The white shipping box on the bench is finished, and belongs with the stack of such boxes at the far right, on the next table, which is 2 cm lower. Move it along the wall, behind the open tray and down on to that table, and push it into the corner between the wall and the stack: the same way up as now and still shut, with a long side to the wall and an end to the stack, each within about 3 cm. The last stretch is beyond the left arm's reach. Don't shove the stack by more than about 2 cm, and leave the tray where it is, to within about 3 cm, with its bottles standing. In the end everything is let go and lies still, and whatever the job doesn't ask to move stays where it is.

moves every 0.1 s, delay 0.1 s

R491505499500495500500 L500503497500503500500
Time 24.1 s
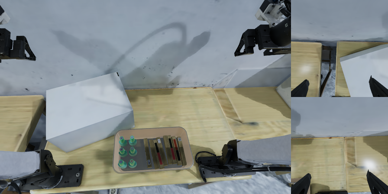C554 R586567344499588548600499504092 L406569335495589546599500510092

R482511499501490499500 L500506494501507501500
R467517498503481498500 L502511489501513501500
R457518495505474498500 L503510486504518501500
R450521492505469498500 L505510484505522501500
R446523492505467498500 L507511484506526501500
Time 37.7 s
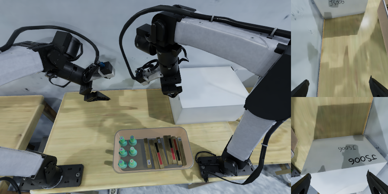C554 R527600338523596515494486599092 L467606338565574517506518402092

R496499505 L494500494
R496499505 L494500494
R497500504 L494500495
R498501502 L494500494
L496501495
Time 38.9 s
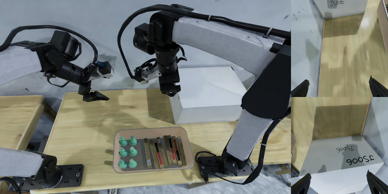C554 R526600339523596516494485599092 L466605338565574518506518402092

L498503496
L499503497
L499503498
L499503498
L499502498
L499502498
L499502499
L499502499
R500513500500500497500 L499502499
R500527501500501494500 L499502499
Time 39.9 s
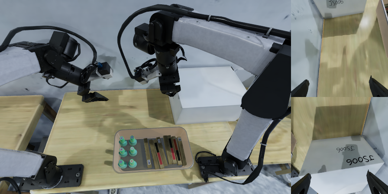C554 R526600339523596516494485599092 L466606337565574518506518402092

R502545499499501490500 L499502499
R506559497498502486500 L499502499
R516560497498503485500 L500502499
R525555498499503485500
R534536498500503487500
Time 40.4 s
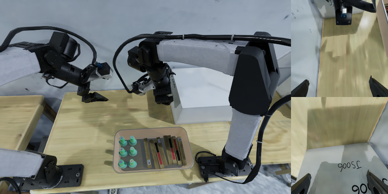C554 R525618340534593516493485599092 L466606337565574518506518402092

R539521499500502489500
R547510501500502491500
R553503503501502492500
R559497501501501492500
R570495501500502488500
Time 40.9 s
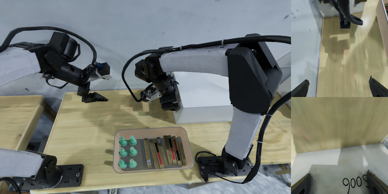C554 R535627340541590516493485599092 L466606337565574518506518402092

R574495502501502488500
R572496502501501490500
R571496501501500491500
R571495499500499491500
R571496498499498491500
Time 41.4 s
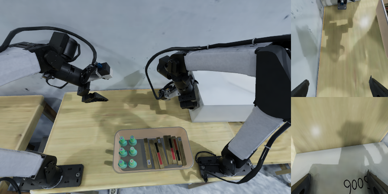C554 R555627343544589516496484599092 L466606337565574517506518402092

R570497497498498491500
R569498495497497491500
R566499493497496491500
R565498493497497492500
R565498492497497492500
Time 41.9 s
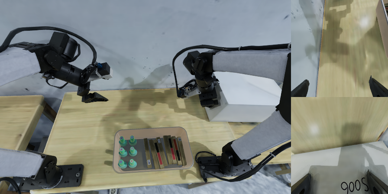C554 R576626345544588517497483598092 L466606337565574517506518402092

R565498492496497492500
R564498491496497492500
R563498490496497492500
R561497489496497492500
R562497488495497492500
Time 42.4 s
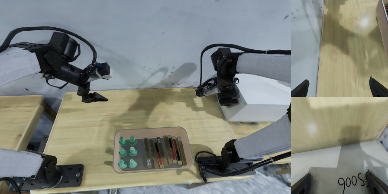C554 R596627347544588518497482598092 L466606337565574517506518402092

R558496489496498492500
R552497488496499493500
R546498488496499493500
R538499489496499494500
R533500490496500494500
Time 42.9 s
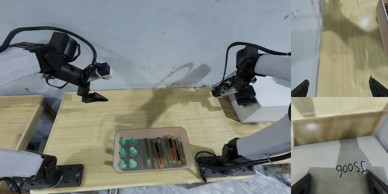C554 R613626348545588518494482598092 L466606337565574517506518402092

R526500490496500494500
R526498490496501492500
R526497490496502491500
R526497490497503490500
R526497490497503490500
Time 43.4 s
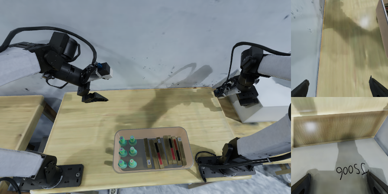C554 R614627348541589519492482598092 L466606337565574517506518402092

R526497489497503490500
R526497489497503490500
R526497489497503490500
R515497489496503490500
R504497488497503490500
R486489487497503490500
R470481484497503491500
R466467486501503495500
R475453494507505496500
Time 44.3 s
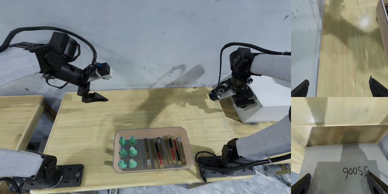C554 R606625343546588511489493599092 L466606337565574517506518402092

R486453501510506497500
R491462502509505498500
R496479500506504499500
R499488500505503499500
R501492500505502499500
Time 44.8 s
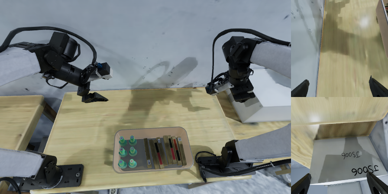C554 R600613343549586513493489599092 L466606337565574517506518402092

R501492500504501499500
R501492499504500499500
R501492499504500499500
R501493499503500499500
R501493499
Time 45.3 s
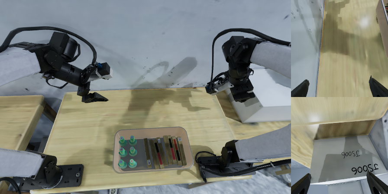C554 R600612343549586514494488599092 L466606337565574517506518402092

R501494499
R501494500503500500500
R501494500503500500500
R501494499503500500500
R501494499
R501494499
R501494499
R501494499
R501495499
R501497499
hold
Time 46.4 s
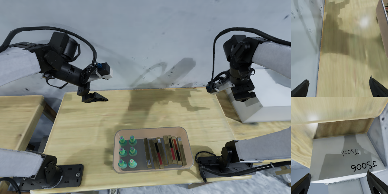C554 R600611343549585516494486599092 L466606337565574517506518402092

hold
hold
hold
hold
hold
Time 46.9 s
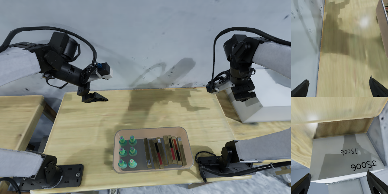C554 R600611342549585516494485599092 L466606337565574517506518402092

hold
hold
hold
hold
hold
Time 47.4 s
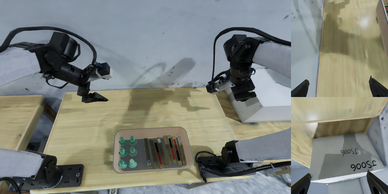C554 R600611342549585516493485599092 L466606337565574517506518402092

hold
hold
hold
hold
hold
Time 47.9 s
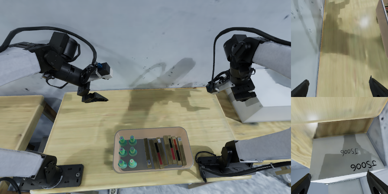C554 R600611342549585516493485599092 L466606337565574517506518402092

done
